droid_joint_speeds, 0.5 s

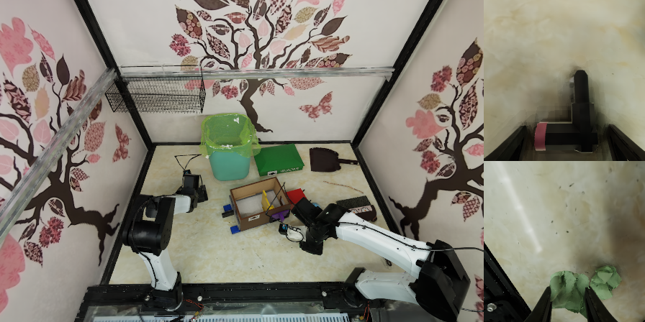R joints 41 72 47 -60 0 -31, 153 -170 79, 5 5 -100, 95 -30 4, 34. L joints -7 104 47 6 -12 -16, 418 290 16, 63 15 -76, 22 -98 -1, 81. Camera -124 62 889, 64 0 -76, -2 -100 -1

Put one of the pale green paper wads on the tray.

[0.12, 0.23, 0.35, 0.03, 0.05, 0.51, 1.00, 0.00, 0.00, 0.00, 0.00, 0.00, 0.00, 0.12]
